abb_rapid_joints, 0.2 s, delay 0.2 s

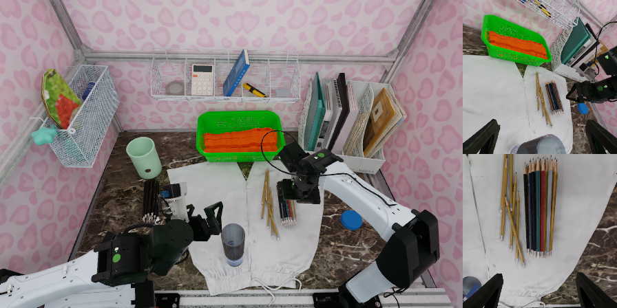R joints 30 90 81 -71 5 32, 278 -161 154, 18 0 -98, -3 -100 -1, 79. L joints -75 43 52 -36 -44 -53, 179 111 295, 84 -42 -35, -22 -84 49, 92. Camera -128 40 876, 64 0 -77, 0 -100 -1
T_ROB_R: MoveAbsJ [29.9,90.1,81.1,-71.3,5.3,31.8], vmax, fine, tool0;
T_ROB_R: g_MoveTo 78.6;
T_ROB_L: MoveAbsJ [-74.6,43.2,51.7,-36.4,-44.4,-52.6], vmax, fine, tool0;
T_ROB_L: g_MoveTo 92.3;

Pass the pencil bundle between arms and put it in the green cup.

T_ROB_R: MoveAbsJ [29.9,90.1,81.1,-71.4,5.4,31.8], vmax, fine, tool0;
T_ROB_R: g_MoveTo 78.4;
T_ROB_L: MoveAbsJ [-19.1,61.9,59.8,-25.2,25.3,-28.8], vmax, fine, tool0;
T_ROB_L: g_MoveTo 93.0;
